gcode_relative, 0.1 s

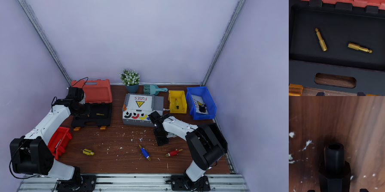R 221 -159 27, -1 0 -100, -97 -25 1, 46. L 367 309 157, 46 8 -88, 17 -99 0, 34. Camera -117 -69 877, 64 1 -77, 0 -100 -1

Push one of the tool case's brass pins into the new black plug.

T1 G91 G1 X-0.1 Y-0.2 Z-1.6 A0.0 B0.0 C0.0 S46.9
T2 G91 G1 X0.0 Y0.0 Z0.0 A0.0 B0.0 C0.0 S33.7
